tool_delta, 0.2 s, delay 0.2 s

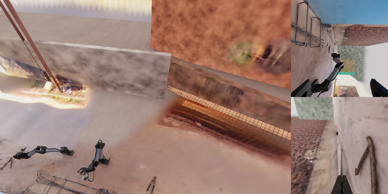R -2017 2155 845, -99 14 7, 14 99 3, 4. L -882 2033 583, -96 1 -26, -1 -100 -3, 92. Camera 2292, 0 71 70, 100 0 0

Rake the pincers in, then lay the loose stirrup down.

R505519508499502500496 L500500500500500500501
